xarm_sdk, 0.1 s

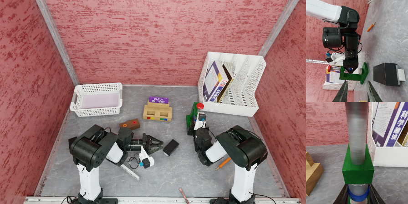R 415 -185 85, 99 -6 -15, -6 -100 -1, 33. L 251 18 104, 6 -99 -9, -22 7 -97, 30. Camera -128 71 884, 64 -2 -77, 0 -100 2
right.set_servo_cartesian([414.9, -185.4, 85.4, -175.6, -81.2, -7.7])
right.set_gripper_position(302)
left.set_servo_cartesian([250.6, 17.9, 103.9, -95.2, -12.2, -175.7])
left.set_gripper_position(270)

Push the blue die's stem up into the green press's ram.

right.set_servo_cartesian([415.7, -183.7, 87.3, -175.2, -81.3, -8.2])
right.set_gripper_position(0)
left.set_servo_cartesian([250.7, 17.8, 103.9, -95.2, -12.1, -175.7])
left.set_gripper_position(281)
